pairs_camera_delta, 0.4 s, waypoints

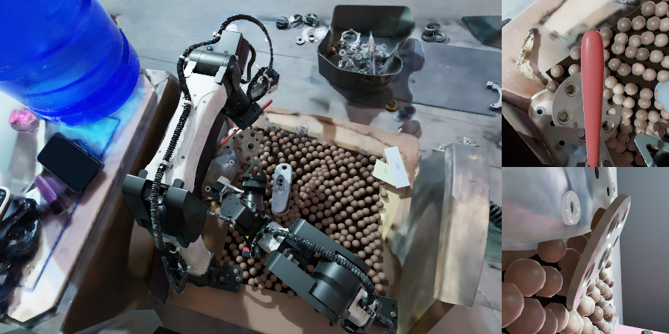R 11 14 773, 7 -79 61, 7 -61 -79, 64. L -5 -127 667, 28 16 95, 63 71 -31, 10. Camera 776, -10 -32 -94

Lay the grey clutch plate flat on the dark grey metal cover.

R: position x=+0 y=-9 z=+4 rotation rx=+1.8 ry=-1.1 rz=+2.2 grip=-1 | L: position x=-1 y=+0 z=+2 rotation rx=-0.2 ry=-0.1 rz=+0.1 grip=-10
